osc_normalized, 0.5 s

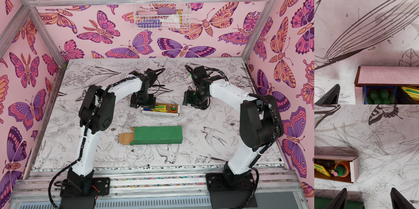R 348 -170 87, 23 20 -95, -14 -96 -24, 60. L 381 60 23, 7 -2 -100, -13 -99 1, 78. Camera -156 9 877, 54 -2 -84, -4 -100 0

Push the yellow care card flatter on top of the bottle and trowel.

[0.000, 0.000, 0.000, 0.000, 0.000, 0.000, -0.31, -0.001, -0.013, 0.001, 0.000, 0.000, 0.000, -0.72]
